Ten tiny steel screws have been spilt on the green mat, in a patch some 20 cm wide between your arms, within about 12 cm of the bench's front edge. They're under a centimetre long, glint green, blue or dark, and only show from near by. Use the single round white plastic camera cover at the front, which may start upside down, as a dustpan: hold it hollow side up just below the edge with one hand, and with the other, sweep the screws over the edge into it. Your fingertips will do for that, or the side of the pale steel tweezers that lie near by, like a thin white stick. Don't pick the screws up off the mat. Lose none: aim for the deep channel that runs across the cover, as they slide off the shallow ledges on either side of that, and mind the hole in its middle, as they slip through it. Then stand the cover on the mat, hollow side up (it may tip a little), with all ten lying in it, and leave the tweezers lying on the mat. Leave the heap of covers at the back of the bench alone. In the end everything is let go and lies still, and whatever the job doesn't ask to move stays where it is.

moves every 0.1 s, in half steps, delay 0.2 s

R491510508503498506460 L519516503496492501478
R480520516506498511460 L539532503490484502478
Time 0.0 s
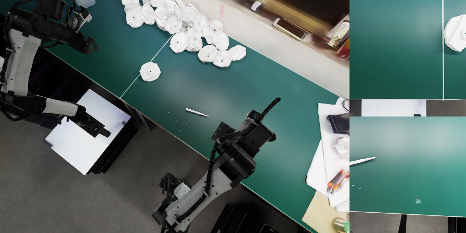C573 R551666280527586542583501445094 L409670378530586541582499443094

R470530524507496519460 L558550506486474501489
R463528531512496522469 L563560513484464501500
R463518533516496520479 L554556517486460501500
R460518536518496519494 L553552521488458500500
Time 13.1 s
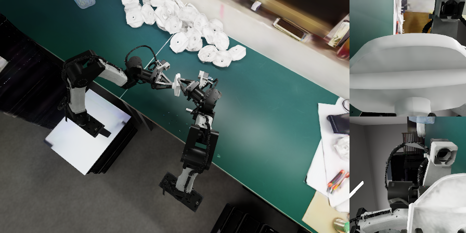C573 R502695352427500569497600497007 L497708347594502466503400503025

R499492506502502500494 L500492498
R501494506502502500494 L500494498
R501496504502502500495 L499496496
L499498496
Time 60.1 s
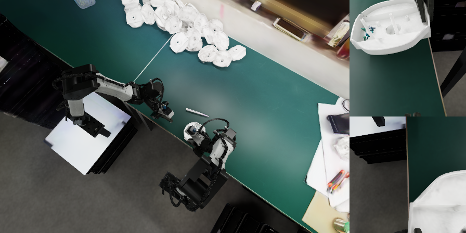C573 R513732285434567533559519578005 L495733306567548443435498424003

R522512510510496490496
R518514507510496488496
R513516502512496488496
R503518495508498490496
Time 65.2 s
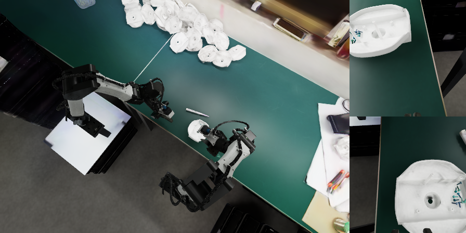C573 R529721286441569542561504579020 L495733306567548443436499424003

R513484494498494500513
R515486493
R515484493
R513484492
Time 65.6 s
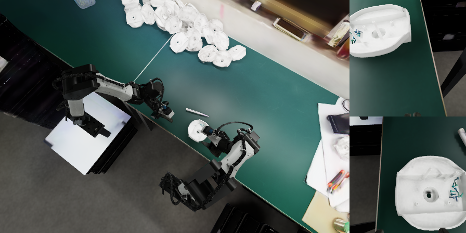C573 R531720285440569541560504580045 L495733306567548443436499424003

R507486493
R503490493
R499494496
R499494496
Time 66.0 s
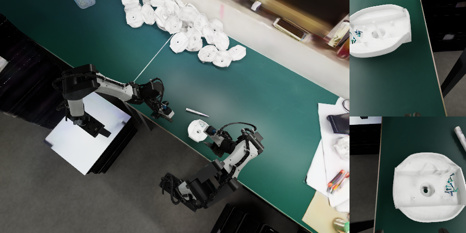C573 R533718284440569540559504580045 L495733306567548443436499424003

R502494498
R502494498
R502496498
hold
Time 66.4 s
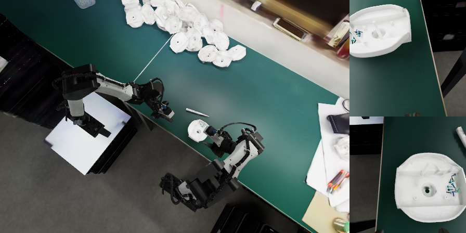C573 R533718284440569540559505581045 L495733306567548443436499424003

hold
hold
hold
hold
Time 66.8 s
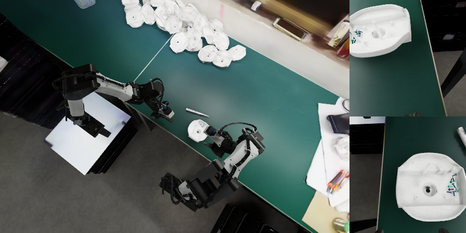C573 R533718284439569539558505581045 L495733306567548443436499424003

hold
hold
hold
hold
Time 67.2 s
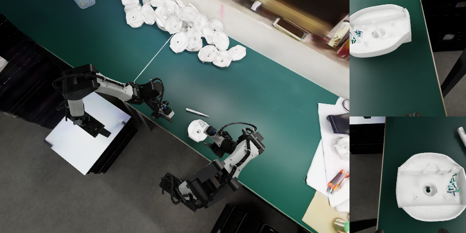C573 R533718284439569539558505581045 L495733306567548443436499424003

hold
hold
hold
hold
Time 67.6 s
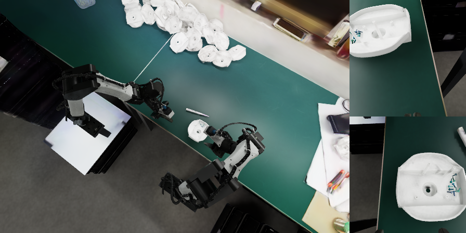C573 R533718284439569539558505581045 L495733306567548443436499424003

hold
hold
hold
hold
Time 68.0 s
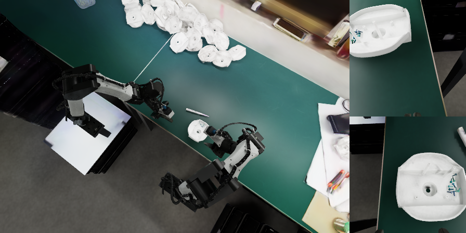C573 R533718284439569539558505581045 L495733306567548443436499424003

done
